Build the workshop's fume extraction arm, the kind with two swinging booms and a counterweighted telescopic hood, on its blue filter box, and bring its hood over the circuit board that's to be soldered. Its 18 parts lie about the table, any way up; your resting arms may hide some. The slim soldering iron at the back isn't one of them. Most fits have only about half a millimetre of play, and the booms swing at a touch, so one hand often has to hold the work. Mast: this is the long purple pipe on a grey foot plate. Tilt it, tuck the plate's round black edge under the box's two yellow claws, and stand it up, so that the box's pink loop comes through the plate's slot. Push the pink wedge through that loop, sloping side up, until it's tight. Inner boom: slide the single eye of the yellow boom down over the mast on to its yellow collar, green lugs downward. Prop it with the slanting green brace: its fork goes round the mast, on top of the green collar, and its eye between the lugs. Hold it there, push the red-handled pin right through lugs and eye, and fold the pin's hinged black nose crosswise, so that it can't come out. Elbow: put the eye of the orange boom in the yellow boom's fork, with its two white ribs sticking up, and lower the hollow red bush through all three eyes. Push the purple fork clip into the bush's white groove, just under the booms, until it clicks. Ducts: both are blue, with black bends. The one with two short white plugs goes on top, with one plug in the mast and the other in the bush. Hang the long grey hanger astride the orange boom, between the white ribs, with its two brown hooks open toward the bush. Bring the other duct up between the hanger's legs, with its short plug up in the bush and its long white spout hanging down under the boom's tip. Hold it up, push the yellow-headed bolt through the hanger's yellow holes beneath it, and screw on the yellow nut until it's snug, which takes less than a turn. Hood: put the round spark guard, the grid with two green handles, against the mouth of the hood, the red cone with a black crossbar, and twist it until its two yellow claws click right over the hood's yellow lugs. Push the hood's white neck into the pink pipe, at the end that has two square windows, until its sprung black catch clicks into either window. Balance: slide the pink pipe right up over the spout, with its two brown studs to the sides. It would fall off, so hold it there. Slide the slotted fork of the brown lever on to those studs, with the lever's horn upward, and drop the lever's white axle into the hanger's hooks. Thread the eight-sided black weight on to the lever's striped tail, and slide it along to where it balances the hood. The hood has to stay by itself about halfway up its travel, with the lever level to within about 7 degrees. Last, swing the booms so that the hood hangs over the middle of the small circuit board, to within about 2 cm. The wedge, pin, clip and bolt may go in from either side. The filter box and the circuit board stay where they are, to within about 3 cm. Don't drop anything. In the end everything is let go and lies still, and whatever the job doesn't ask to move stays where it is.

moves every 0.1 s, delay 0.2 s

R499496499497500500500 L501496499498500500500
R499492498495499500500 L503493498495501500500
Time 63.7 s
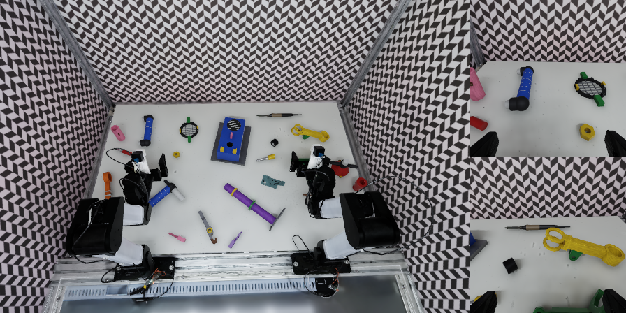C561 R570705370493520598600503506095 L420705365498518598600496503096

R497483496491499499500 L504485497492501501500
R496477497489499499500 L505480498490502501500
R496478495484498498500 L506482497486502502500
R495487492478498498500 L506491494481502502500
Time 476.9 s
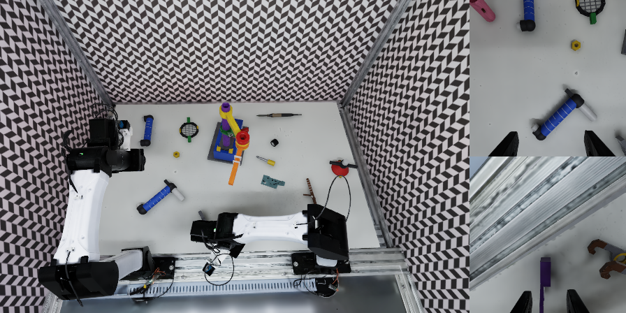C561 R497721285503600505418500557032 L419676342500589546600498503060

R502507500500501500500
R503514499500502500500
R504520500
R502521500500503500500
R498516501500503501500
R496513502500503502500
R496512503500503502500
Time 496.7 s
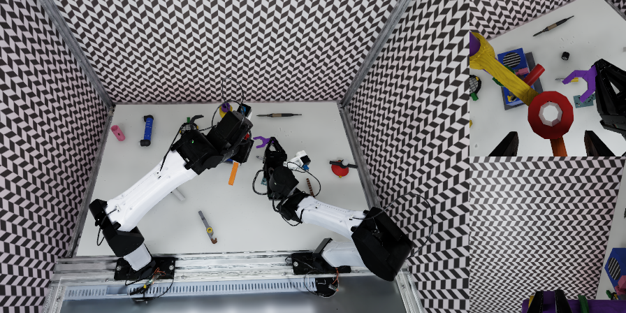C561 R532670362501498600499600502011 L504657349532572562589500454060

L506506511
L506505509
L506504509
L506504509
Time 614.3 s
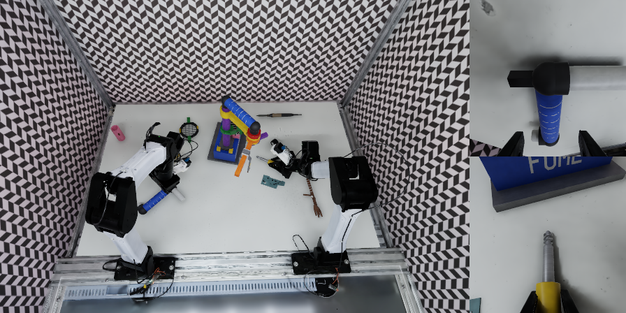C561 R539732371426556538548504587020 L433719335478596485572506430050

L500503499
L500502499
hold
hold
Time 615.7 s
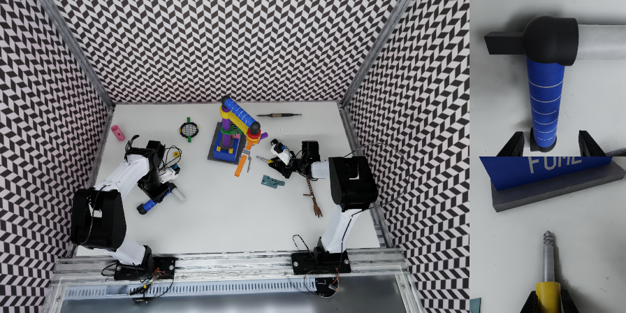C561 R539732371426556538548504587020 L425722326492599489575499434050

L500495505513506487500
L501494506511506489500
L501494505511505491500
L498494502510503491500
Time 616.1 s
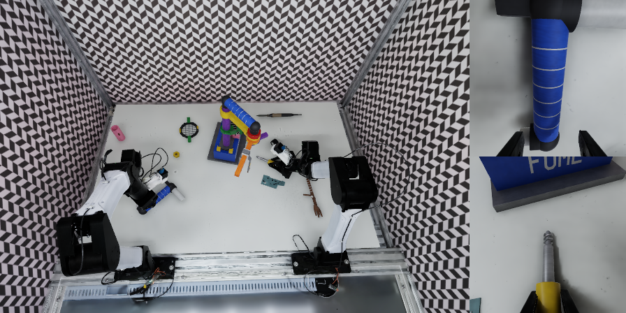C561 R539732371426556538548504587020 L421722323507600500575495434050

L498493501510503492500
L498493503510503492500
L498493502510503492500
L499493502510503493500
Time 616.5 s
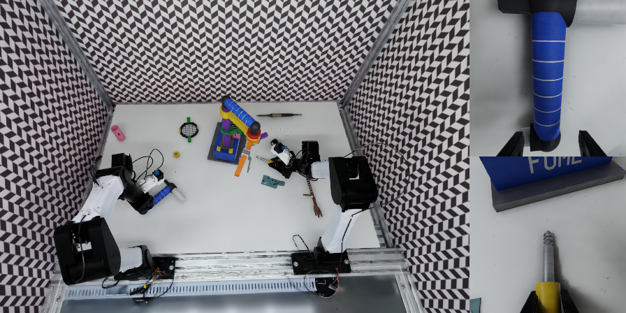C561 R539732371426556538548504587020 L419722322514599505574493433050

L501493504508503495500
L503493506507503497500
L504494506506502498500
L503494506506502498500
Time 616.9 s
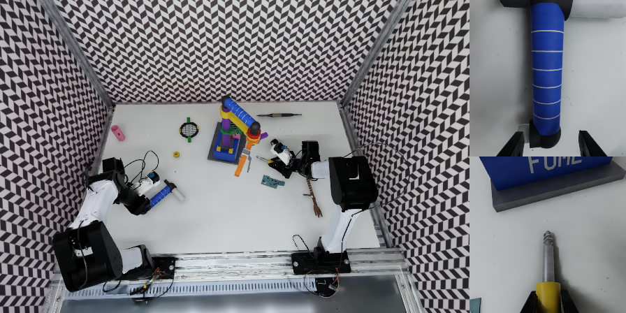C561 R539732371426556538548504587020 L418722320520598509573492432050

L502494506506501499500
L502494506505501499500
L501494505504500499500
L501497504
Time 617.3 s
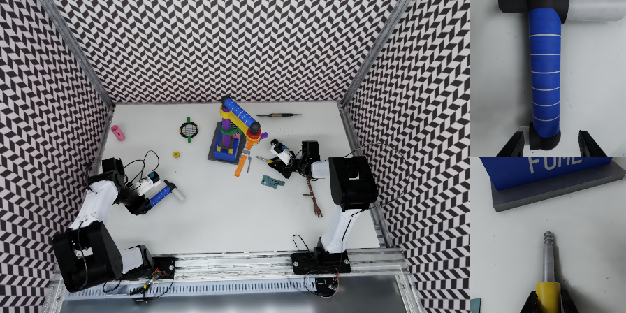C561 R539732371426556538548504587020 L418722321521597511572492431050

L500498503
L500498502
L500498501
hold
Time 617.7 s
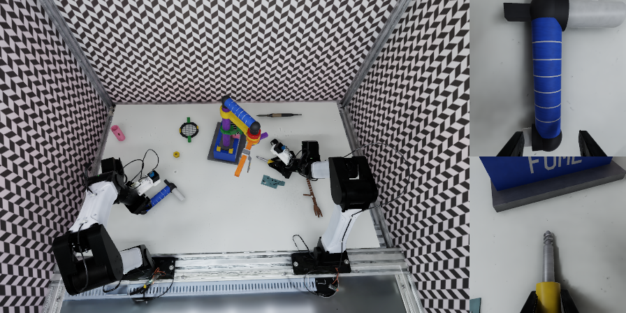C561 R539732371426556538548504587020 L419721322522597513572493430050

hold
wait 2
L505500505497500505500
L511500509494501510500
L517500516490500516500
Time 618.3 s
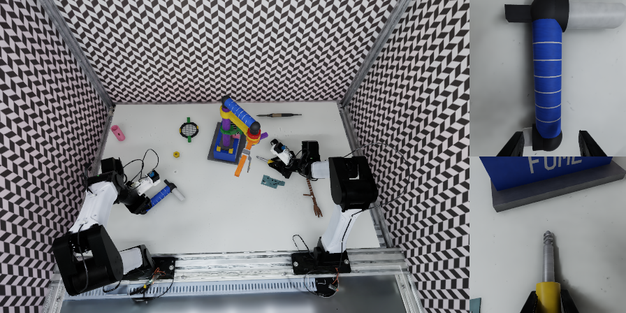C561 R539732371426556538548504587020 L419721322522597514572494430050

L517502518487497521500
L507503511489494518500
L503504508489493519500
L500503505489492520500
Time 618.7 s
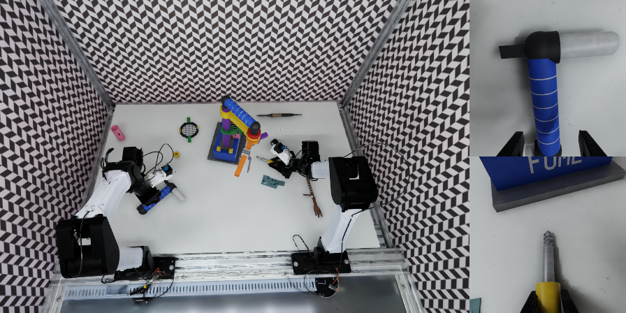C561 R539732371426556538548504587020 L425720327513599508567497426050

L504502508488495520500
L501502503491496515500
L497501500492495514500
L497501498493496513500
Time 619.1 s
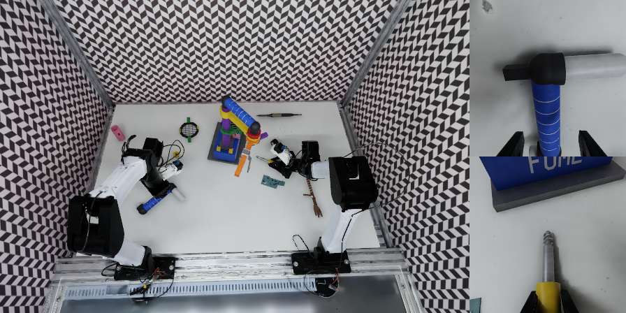C561 R539732371426556538548504587020 L430720333497600498569500428050

L499502501493497513500
L501502501493498512500
L499502501493498512500
L499502501493498512500
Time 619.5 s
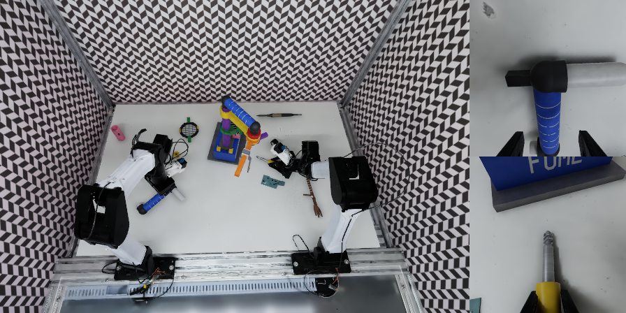C561 R539732371426556538548504587020 L432720334490599492571502430050

L498502500493499512500
L497502498494499510500
L495502496496499508500
L493501495496499507500
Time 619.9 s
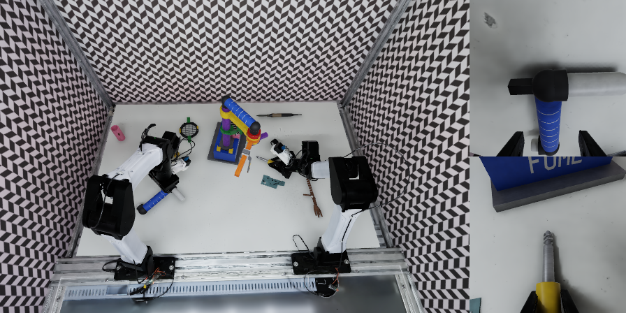C561 R539732371426556538548504587020 L434720336484598488571503430050

L494502495497500507500
L494502496497500506500
L495502497497500506500
L495502497497500505500
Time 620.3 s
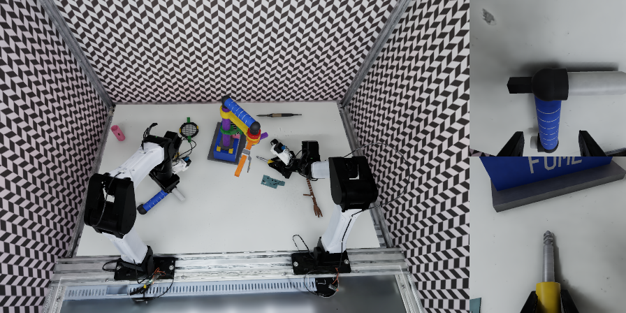C561 R539732371426556538548504587020 L433720336482598487572504431050

L497501498498500503500
L498500499
hold
hold
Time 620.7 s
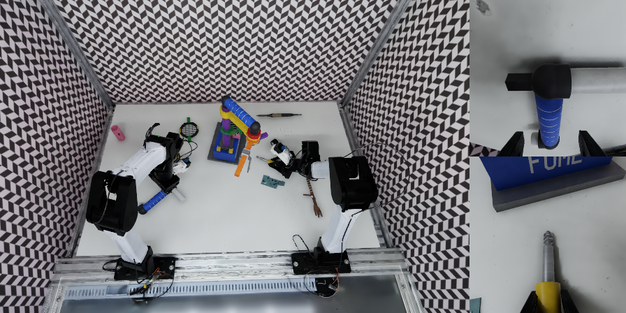C561 R539732371426556538548504587020 L432720335478596484572505431050

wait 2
L498510499
L496517498
L495520498
L495522496
L495520498
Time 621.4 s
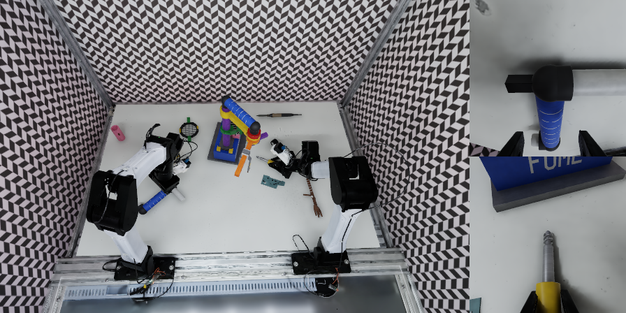C561 R539732371426556538548504587020 L432721335478596484572505431050

L494518499
L494516500
L495514500
L495513499
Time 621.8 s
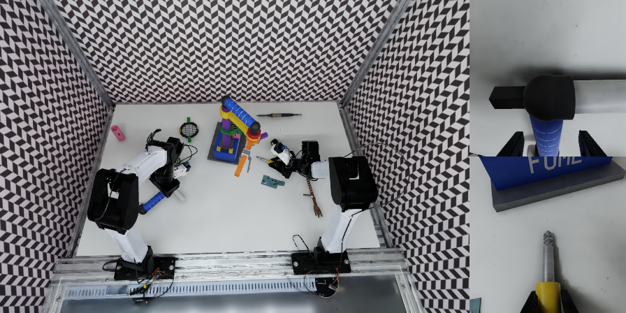C561 R539732371426556538548504587020 L431727334478596484572505431050

L495513498
L494514497
L495511497
L495509498
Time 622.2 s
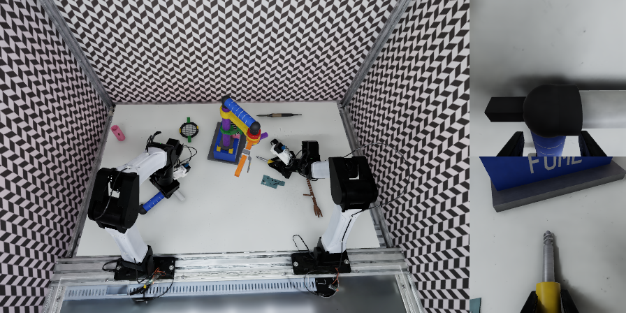C561 R539732371426556538548504587020 L431729334478596484572505431050

L496506499
L496506498
L496505497
L496505497
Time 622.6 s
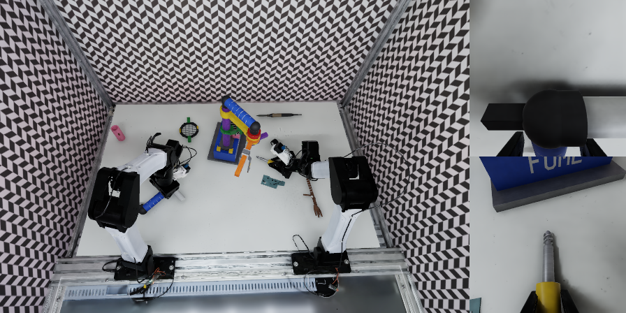C561 R539732371426556538548504587020 L431730334478596485572505431050

L497504497
L498503499
hold
hold
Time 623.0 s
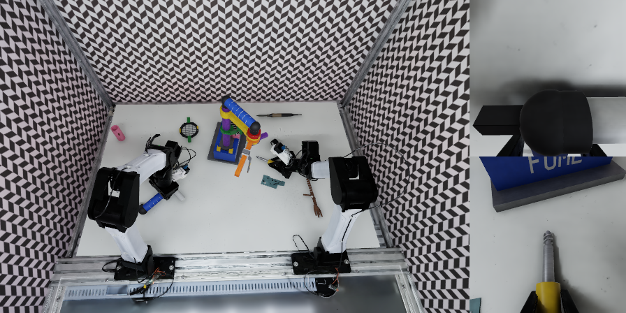C561 R539732371426556538548504587020 L430732333478596484572505431050

hold
hold
hold
L503490500
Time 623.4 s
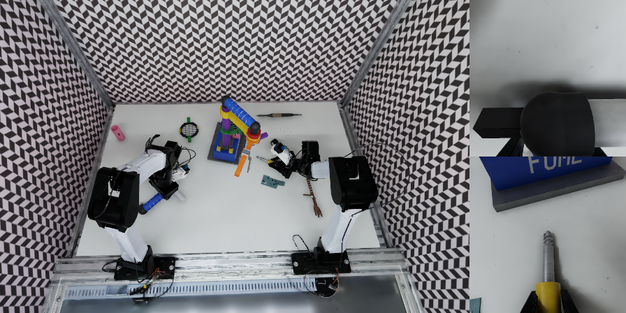C561 R539732371426556538548504587020 L430732333478596484571505430050

L506479502
L509470503
L510462506
L511460504
L511458502
L508466499
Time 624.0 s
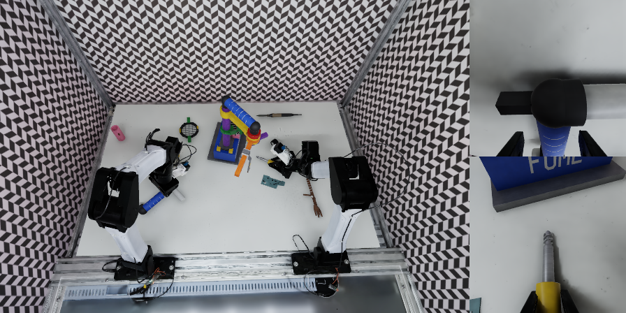C561 R539732371426556538548504587020 L431726335478596484571504430050

L506475497
L504483495
L504486497
L505487500503499499500
